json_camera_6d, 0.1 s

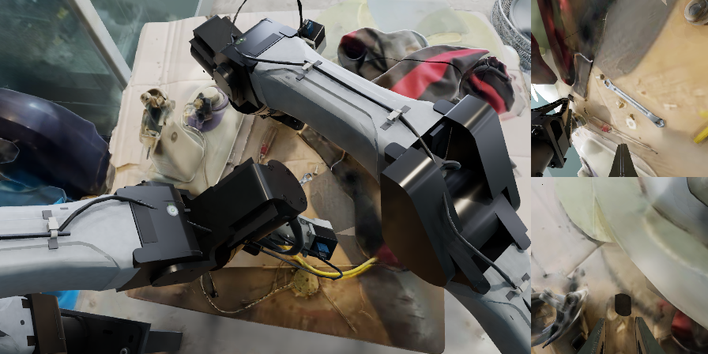R 55 -130 632, 40 -13 91, 82 49 -29, 28. L 7 23 538, 35 -22 91, -31 89 34, 0. Camera 559, -8 -40 -92
{"right": {"position": [0.055, -0.130, 0.632], "rotation": [0.410, -0.861, -0.302, 0.818, 0.493, -0.295], "gripper": 0.028}, "left": {"position": [0.007, 0.023, 0.538], "rotation": [0.885, 0.402, -0.237, -0.313, 0.888, 0.338], "gripper": 0.000}}

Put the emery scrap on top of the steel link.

{"right": {"position": [0.062, -0.137, 0.630], "rotation": [0.401, -0.855, -0.328, 0.813, 0.498, -0.303], "gripper": 0.028}, "left": {"position": [0.007, 0.023, 0.538], "rotation": [0.885, 0.401, -0.236, -0.312, 0.888, 0.339], "gripper": 0.000}}
